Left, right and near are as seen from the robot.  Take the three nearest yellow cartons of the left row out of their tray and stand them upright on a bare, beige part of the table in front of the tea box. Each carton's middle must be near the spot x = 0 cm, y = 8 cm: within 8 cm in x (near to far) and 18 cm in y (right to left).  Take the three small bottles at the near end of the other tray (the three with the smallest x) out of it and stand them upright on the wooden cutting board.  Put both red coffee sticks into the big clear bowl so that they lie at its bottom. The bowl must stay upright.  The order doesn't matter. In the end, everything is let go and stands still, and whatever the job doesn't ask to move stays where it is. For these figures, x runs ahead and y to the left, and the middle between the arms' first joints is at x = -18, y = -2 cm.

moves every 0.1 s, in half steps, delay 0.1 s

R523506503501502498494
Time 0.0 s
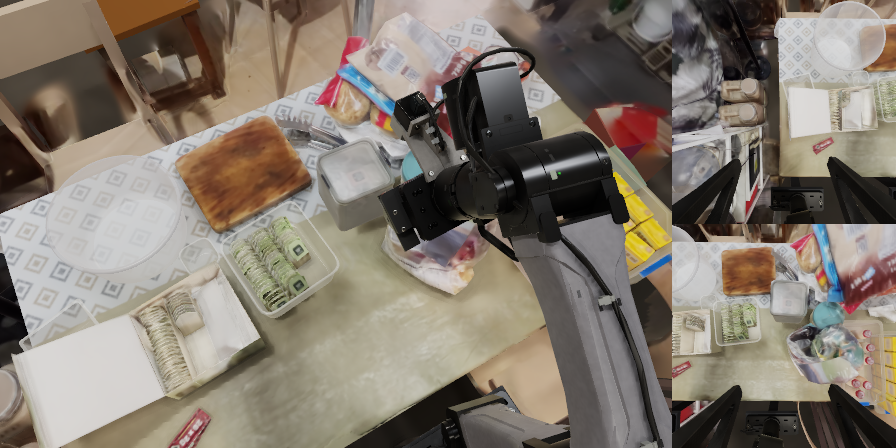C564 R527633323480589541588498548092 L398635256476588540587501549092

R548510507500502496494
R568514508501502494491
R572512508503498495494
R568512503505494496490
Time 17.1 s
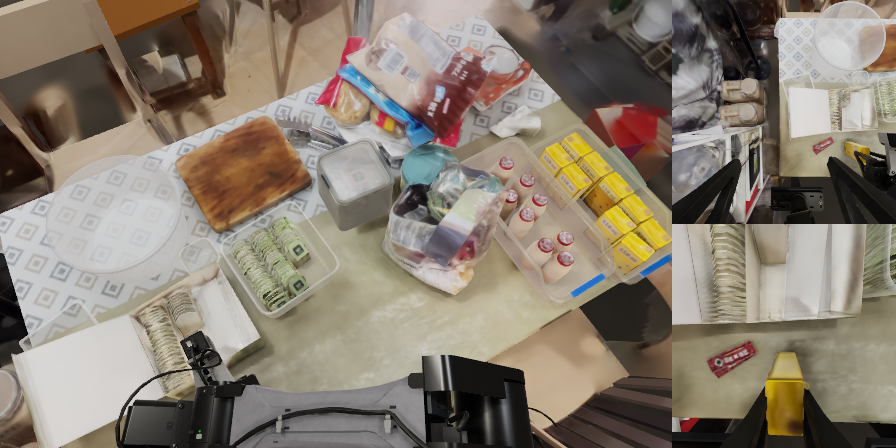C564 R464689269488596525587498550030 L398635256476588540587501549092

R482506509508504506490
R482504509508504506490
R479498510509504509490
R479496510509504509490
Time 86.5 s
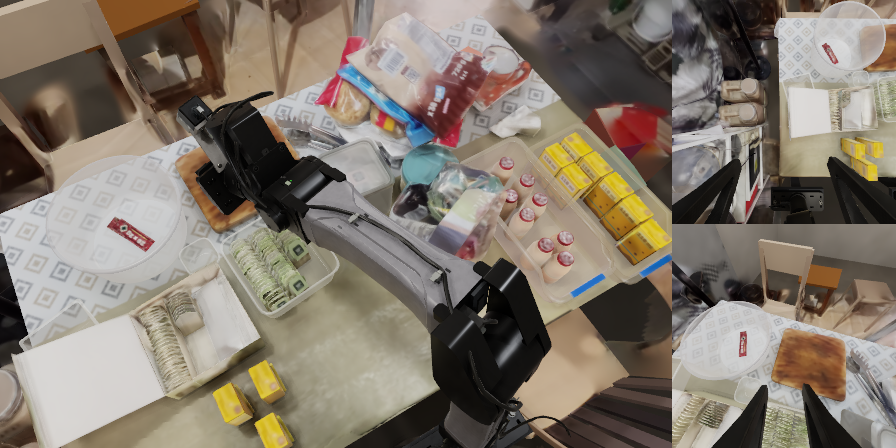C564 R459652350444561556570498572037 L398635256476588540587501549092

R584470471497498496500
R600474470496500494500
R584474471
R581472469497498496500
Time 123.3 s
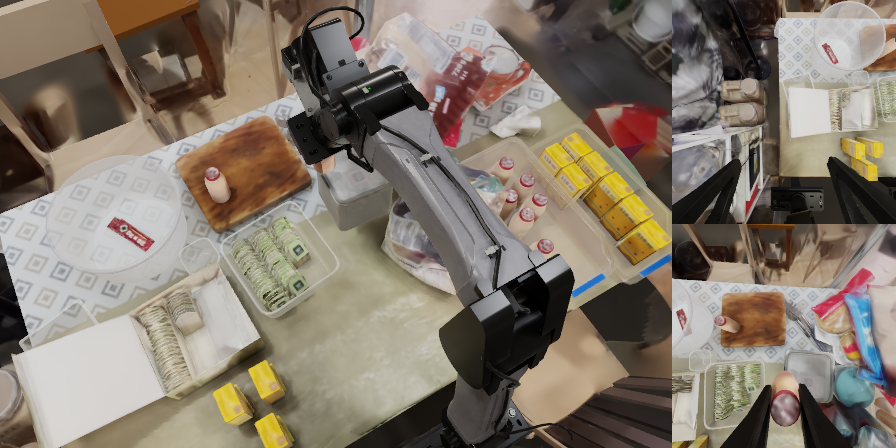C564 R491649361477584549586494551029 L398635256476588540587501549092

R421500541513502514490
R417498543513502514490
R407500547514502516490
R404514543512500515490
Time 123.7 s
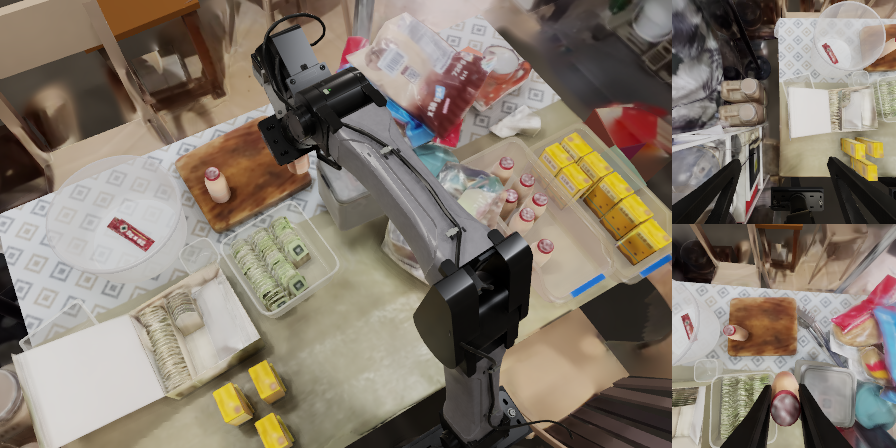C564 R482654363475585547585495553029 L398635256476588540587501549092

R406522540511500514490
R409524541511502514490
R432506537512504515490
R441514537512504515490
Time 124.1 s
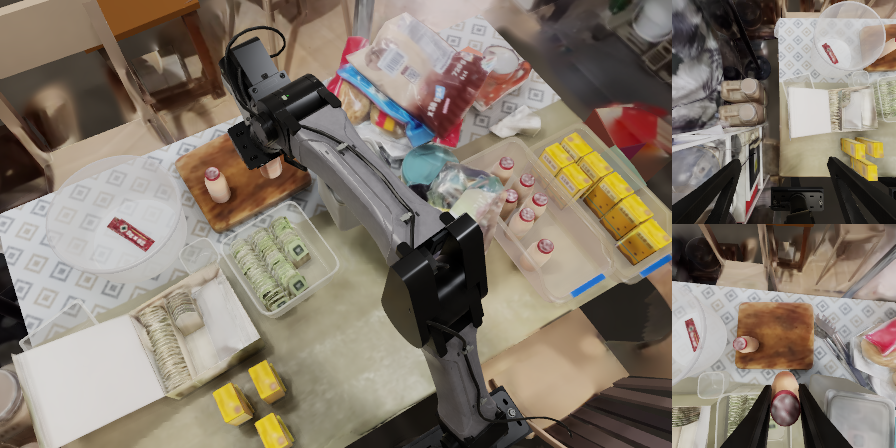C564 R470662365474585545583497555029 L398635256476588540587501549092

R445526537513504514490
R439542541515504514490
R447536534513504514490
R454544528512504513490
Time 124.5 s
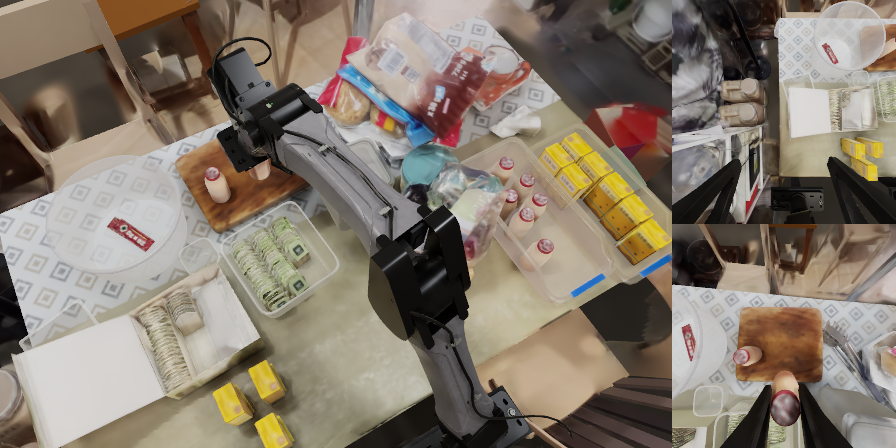C564 R465668368472584546583497555029 L398635256476588540587501549092

R464544527510504512490
R465544529510504512490
R467544526511504510490
R469534522511504510490
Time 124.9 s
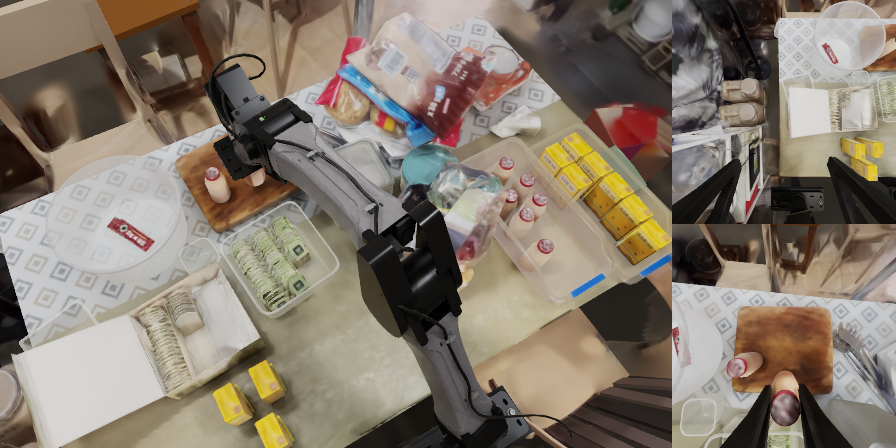C564 R462676369472584546583498555029 L398635256476588540587501549092

R472526519511504510490
R474520520510504512490
R477518518510504512490
R478522516508504511490
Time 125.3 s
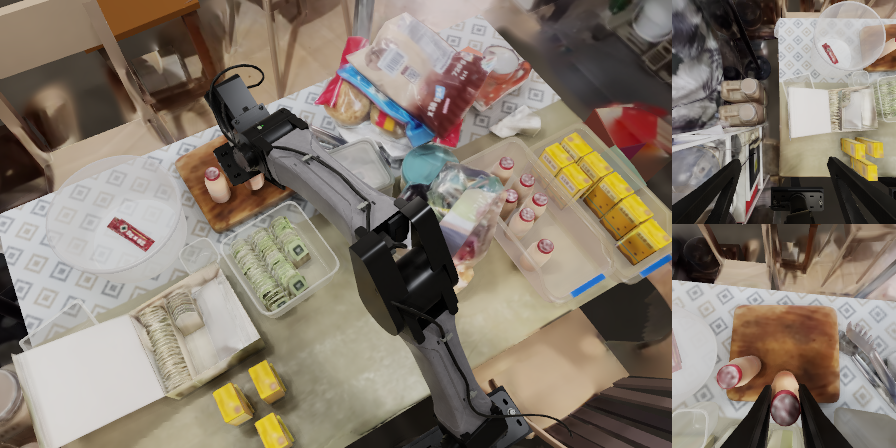C564 R461680370471584547583497555029 L398635256476588540587501549092

R479522514507504508490
R478520516509504509490
R479518514509504509490
R480516512507504508490
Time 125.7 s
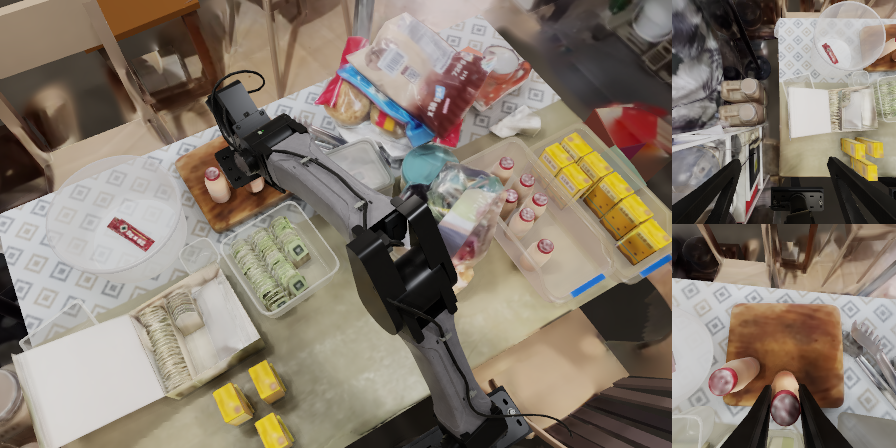C564 R461683370471584547583497555029 L398635256476588540587501549092

R480508512507504508490
R479504514508504511490
R479502514508504511490
R479502514509504509490
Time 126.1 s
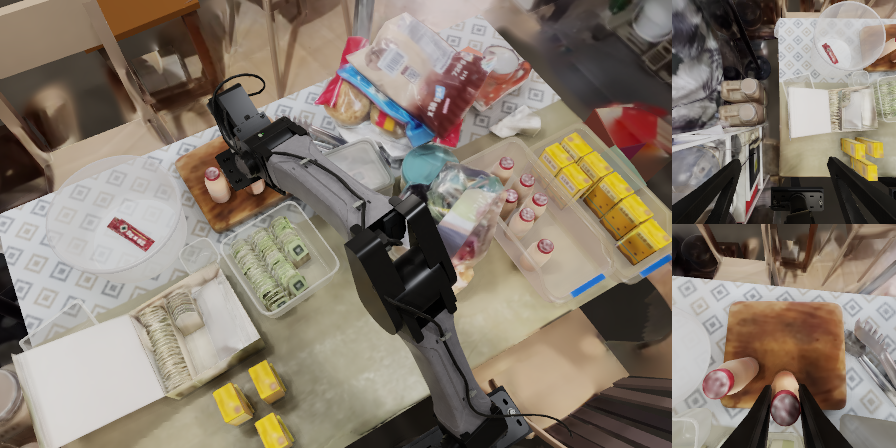C564 R461684370471584547583497555029 L398635256476588540587501549092

R480502512507504508490
R484502510507502508490
R487502509505502507490
R492498507504502505490
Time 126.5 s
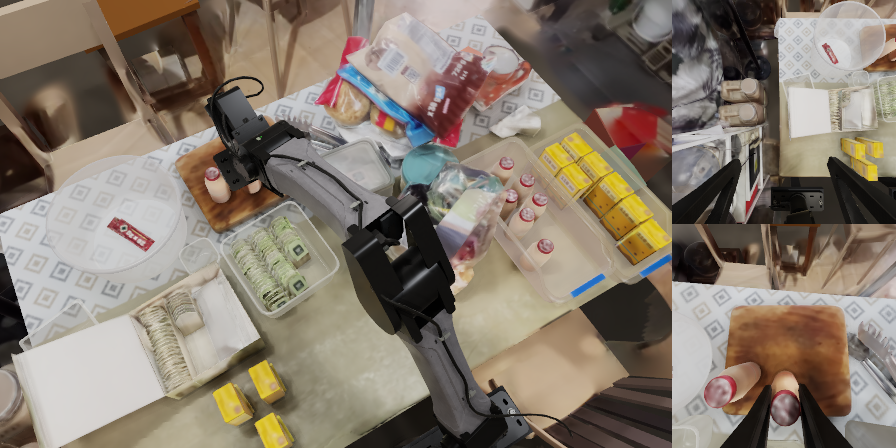C564 R459685371469581549584499554029 L398635256476588540587501549092

R497498505
hold
hold
hold
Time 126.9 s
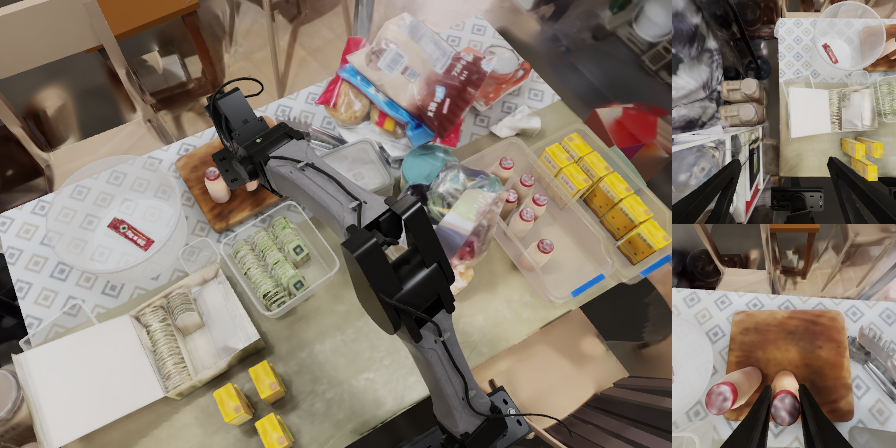C564 R458685372469581550584499554029 L398635256476588540587501549092

hold
R500498500500500500514
R500498500500500500512
R500500500500500500508
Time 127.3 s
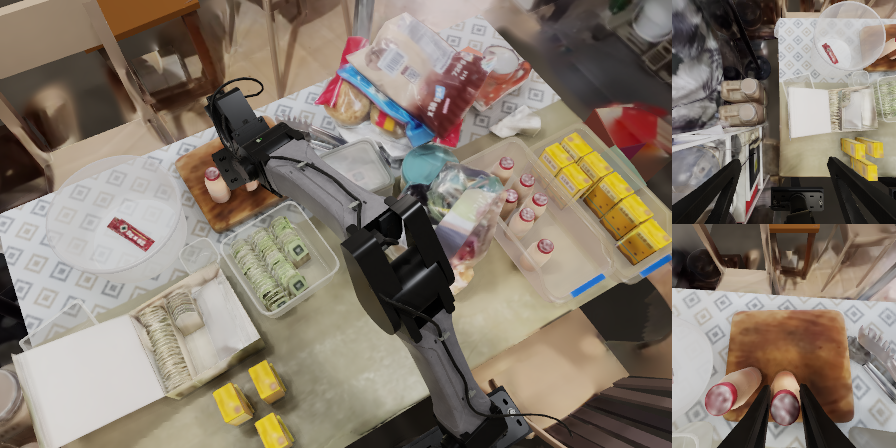C564 R458684372469580551584499554041 L398635256476588540587501549092

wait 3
R508474488
R515446479
R532408464
R548370450
R541370458
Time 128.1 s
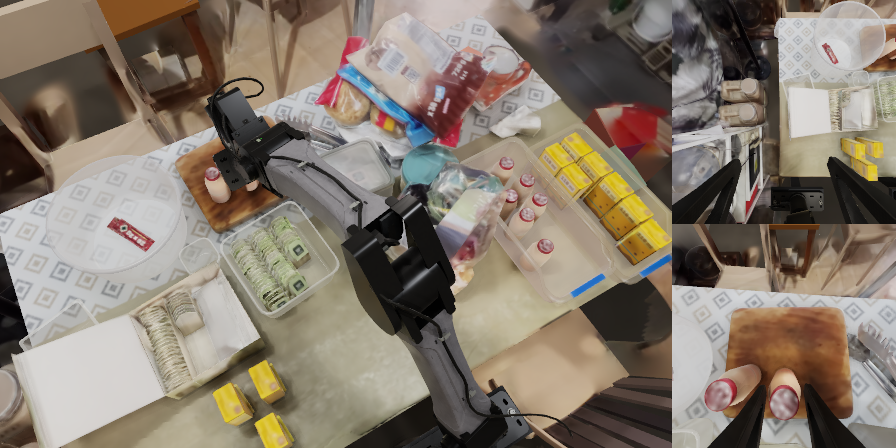C564 R460682370470582549584499554041 L398635256476588540587501549092

R556376461
R573404463503502499500
R583430461
R595440463496504494500
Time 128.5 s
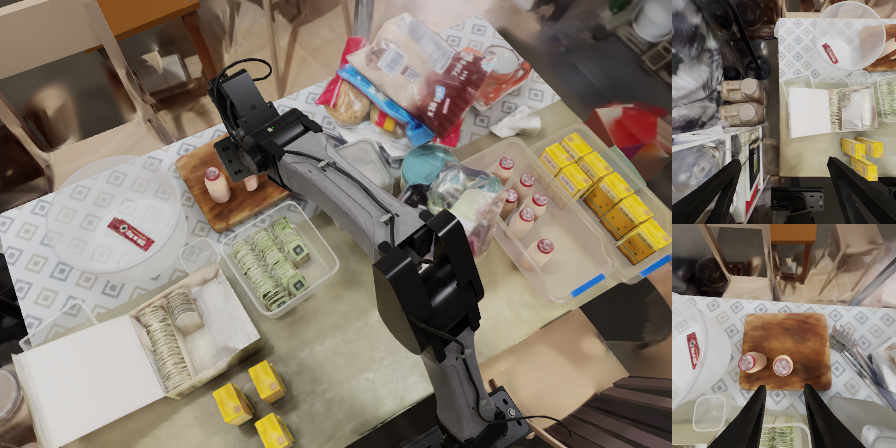C564 R466668365469580551585499553041 L398635256476588540587501549092

R602438467498504495500
R601440464
R600438461
R599436461501498498500
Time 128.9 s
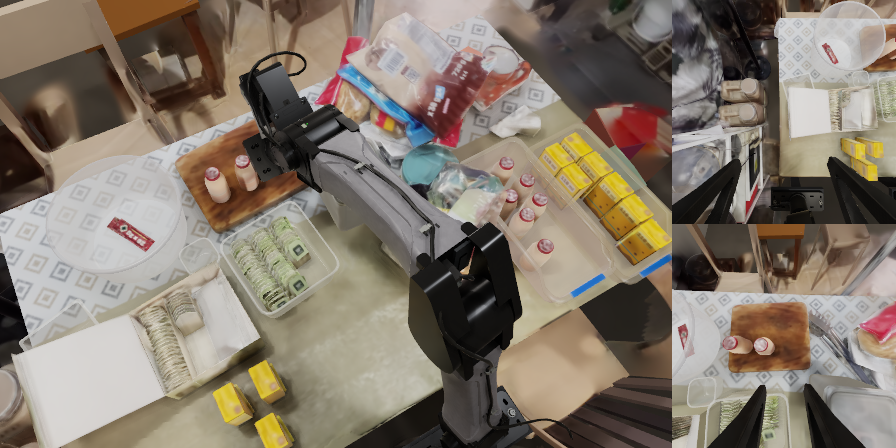C564 R477664364473581552587498549041 L398635256476588540587501549092

R598438458501498498500
R572450460
R571452458498496499500
R575456455496496498500
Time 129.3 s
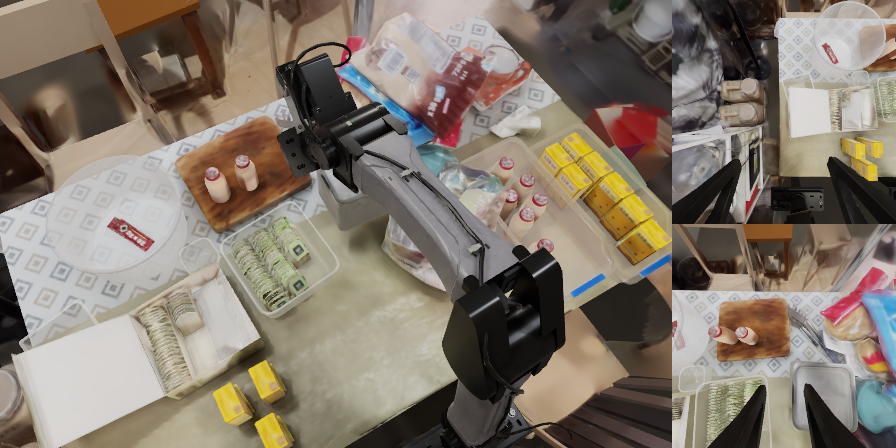C564 R490657362475580555588496546041 L398635256476588540587501549092

R591454450496496498500
R576454456
R575452455497494501500
R574456452496494500500
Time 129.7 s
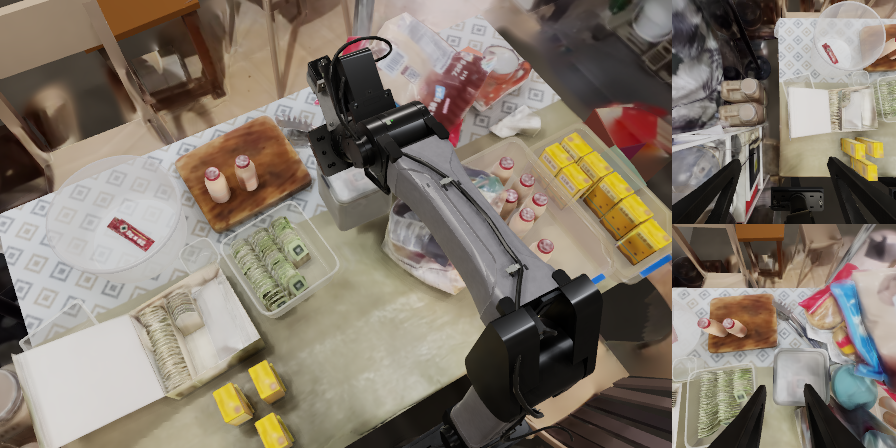C564 R501653360477580556590495544041 L398635256476588540587501549092

R585458447494494499500
R571464449496494498500
R570464446496494498500
R571466444496494500500
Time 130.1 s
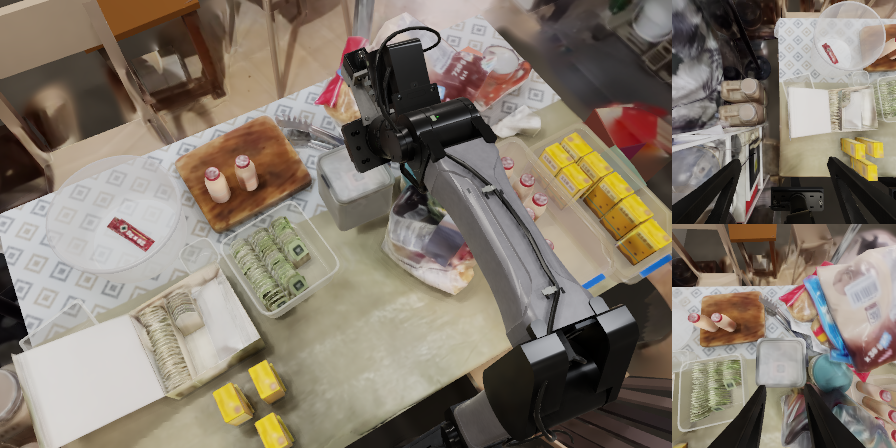C564 R513648358479580557591494542041 L398635256476588540587501549092

R581466442496494500500
R562470449496494500500
R559472447497492501500
R561474446496492500500
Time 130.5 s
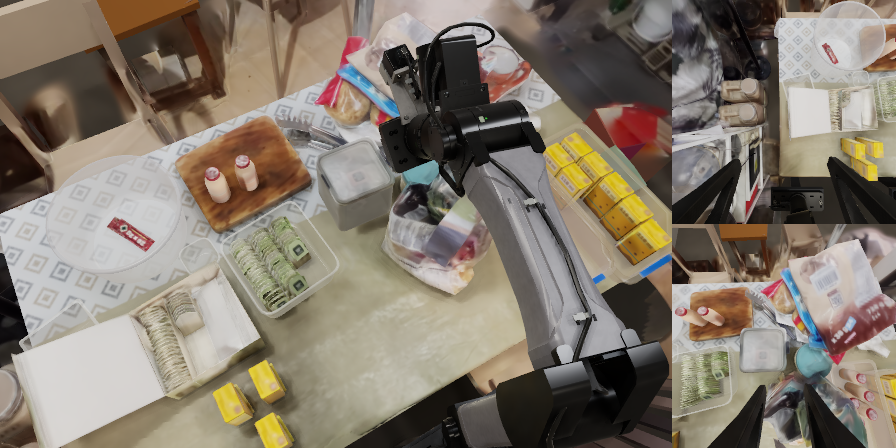C564 R526644355482580557591492540041 L398635256476588540587501549092

R564474445497494501500
R576474444498496499500
R574474443498494499500
R559480445497492501500
